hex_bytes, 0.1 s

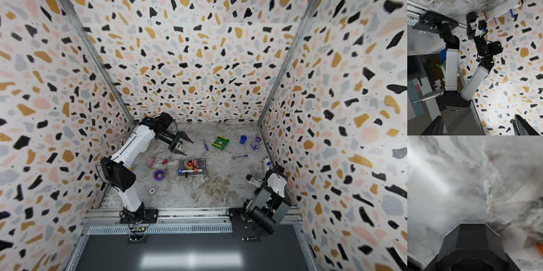R 360 864 259, 1 100 1, 65 -1 76, 58. L -76 578 392, 87 40 -29, 43 -31 85, 70. Camera 898, 1 77 64, 100 -1 0

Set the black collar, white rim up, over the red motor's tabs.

80181574E7F7800800D128067FF86A8008008003CF
